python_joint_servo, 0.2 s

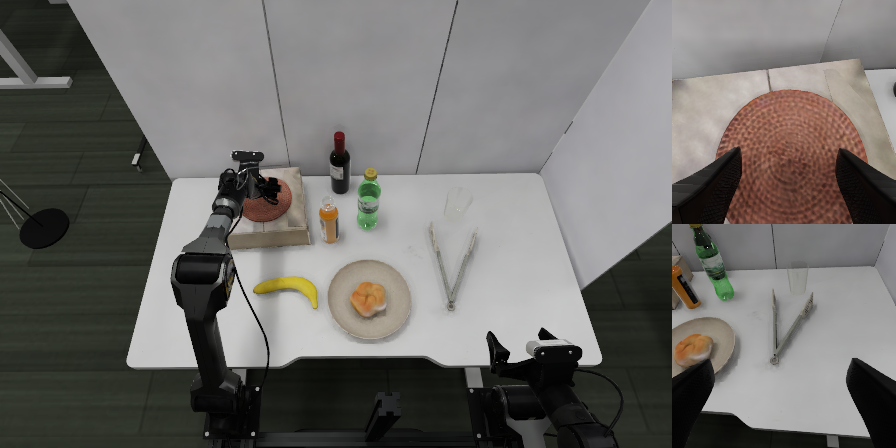R joints 5 0 -30 4 64 0, 100 -287 258, 88 13 -47, 9 -99 -9, 99. L joints -2 117 -94 -1 35 1, 539 285 150, 57 -3 -82, -5 -100 0, 70. Camera -133 43 1054, 52 3 -85, 2 -100 -2
right.servo_j([0.085, 0.005, -0.519, 0.064, 1.120, -0.002])
right.gripper.move(0.099)
left.servo_j([-0.033, 2.043, -1.641, -0.013, 0.616, 0.019])
left.gripper.move(0.070)

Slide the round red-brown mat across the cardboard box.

left.servo_j([-0.036, 2.185, -1.850, -0.003, 0.676, 0.001])
